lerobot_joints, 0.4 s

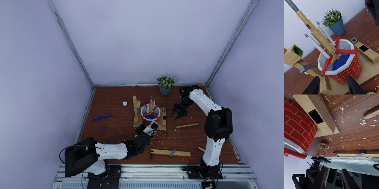R joints 12 114 98 -86 -32 42, 305 -144 145, -29 47 -83, -58 -78 -24, 30. L joints -67 82 28 34 -48 17, 252 34 161, 93 -28 -23, -36 -77 -52, 50. Camera -104 50 895, 64 3 -77, 1 -100 -3
{"right_j1.pos": 12.5, "right_j2.pos": 114.1, "right_j3.pos": 98.0, "right_j4.pos": -85.7, "right_j5.pos": -32.0, "right_j6.pos": 42.3, "right_grip.pos": 33, "left_j1.pos": -66.9, "left_j2.pos": 82.2, "left_j3.pos": 28.1, "left_j4.pos": 33.5, "left_j5.pos": -47.8, "left_j6.pos": 17.0, "left_grip.pos": 53}

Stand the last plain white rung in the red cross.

{"right_j1.pos": 9.6, "right_j2.pos": 104.1, "right_j3.pos": 82.6, "right_j4.pos": -80.7, "right_j5.pos": -24.3, "right_j6.pos": 22.8, "right_grip.pos": 34, "left_j1.pos": -66.9, "left_j2.pos": 82.2, "left_j3.pos": 28.1, "left_j4.pos": 33.5, "left_j5.pos": -47.8, "left_j6.pos": 17.0, "left_grip.pos": 54}
